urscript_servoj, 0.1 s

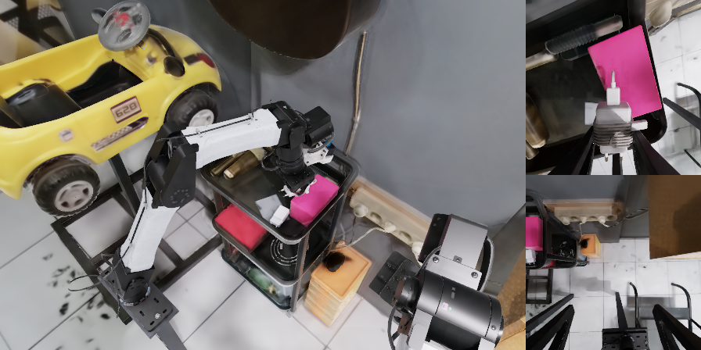R joints 16 77 97 -83 9 15, 278 -221 300, 47 -2 -88, -3 -100 1, 95. L joints -17 121 111 -70 0 2, 433 142 117, 16 -5 -99, -33 -95 -1, 43. Camera -34 -174 862, 46 42 -78, 67 -74 0
servoj([0.2711, 1.3484, 1.6991, -1.4509, 0.1487, 0.2555]) # right
rq_move(0) # right
servoj([-0.2885, 2.1180, 1.9406, -1.2199, 0.0028, 0.0400]) # left
rq_move(139) # left

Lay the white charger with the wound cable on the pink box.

servoj([-0.3661, 2.2327, 2.1738, -1.3006, -0.0796, -0.3739]) # left
rq_move(183) # left
